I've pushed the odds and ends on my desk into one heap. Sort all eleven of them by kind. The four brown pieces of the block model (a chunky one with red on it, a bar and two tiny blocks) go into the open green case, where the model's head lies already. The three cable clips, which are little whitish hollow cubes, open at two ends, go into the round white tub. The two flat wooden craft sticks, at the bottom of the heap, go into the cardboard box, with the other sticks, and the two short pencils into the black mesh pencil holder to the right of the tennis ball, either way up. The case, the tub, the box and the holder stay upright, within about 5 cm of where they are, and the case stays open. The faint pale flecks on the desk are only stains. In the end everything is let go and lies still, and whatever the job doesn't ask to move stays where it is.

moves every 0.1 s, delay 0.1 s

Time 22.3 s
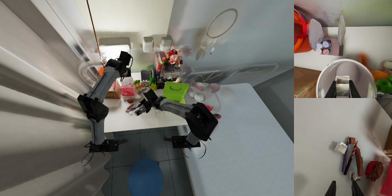C565 R484667305429570494448453572025 L458637372485583554599509514018

R497496502 L501497504
R498497502 L500498501
R499498502
hold
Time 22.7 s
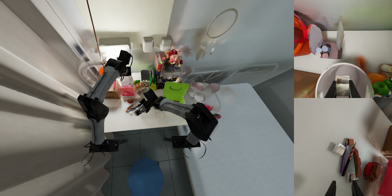C565 R483666305428569494448452571025 L458636373486582555599508514018

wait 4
R497501502499502496506
R495503505498503492506
R491505507498506485500
R492510508497508479500
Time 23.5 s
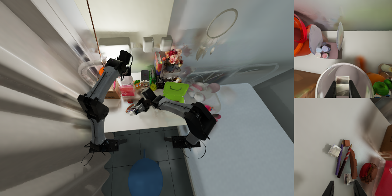C565 R480664307429570495449453572030 L458636373486582555599508514018

R495515508496510474500
R498518508494511471500
R503521508494512469500
R506521506494512468500
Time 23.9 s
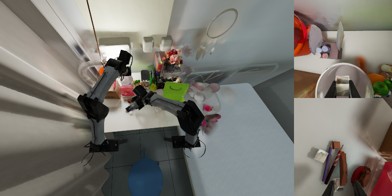C565 R472664311442581498446463576030 L458636373486582555599508514018

R508521504494512468500 L500510499497500499490
R509520504493512467500 L500521499494501498490
R512521502494511469500 L500536497490501496490
R516522500494510471500 L501549496486502495490
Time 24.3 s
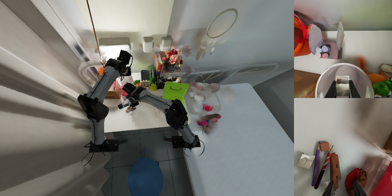C565 R465667316461592500447477582030 L458637374486583554599508514018

R523520494494507476500 L502545495487502496490
R525520492495505482500 L503550493485502495490
R525521492497503486500 L504552491484502494490
R520516494498502490500 L504542490486502495490
